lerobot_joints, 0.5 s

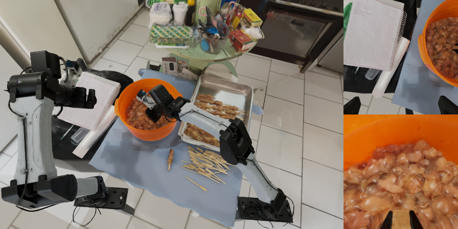R joints 52 142 126 -31 -5 -7, 382 182 91, 33 59 -74, 87 -49 0, 20. L joints 14 76 97 -83 5 12, 276 390 307, 48 3 -88, 1 -100 -3, 95. Camera -105 41 853, 53 3 -85, 7 -100 1
{"right_j1.pos": 52.1, "right_j2.pos": 142.0, "right_j3.pos": 125.9, "right_j4.pos": -31.4, "right_j5.pos": -5.5, "right_j6.pos": -6.6, "right_grip.pos": 22, "left_j1.pos": 14.2, "left_j2.pos": 76.4, "left_j3.pos": 97.5, "left_j4.pos": -82.7, "left_j5.pos": 5.4, "left_j6.pos": 12.3, "left_grip.pos": 100}

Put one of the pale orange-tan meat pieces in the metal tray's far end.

{"right_j1.pos": 49.3, "right_j2.pos": 131.0, "right_j3.pos": 119.0, "right_j4.pos": -29.9, "right_j5.pos": -4.7, "right_j6.pos": -4.7, "right_grip.pos": 16, "left_j1.pos": 14.2, "left_j2.pos": 76.4, "left_j3.pos": 97.5, "left_j4.pos": -82.7, "left_j5.pos": 5.4, "left_j6.pos": 12.3, "left_grip.pos": 100}
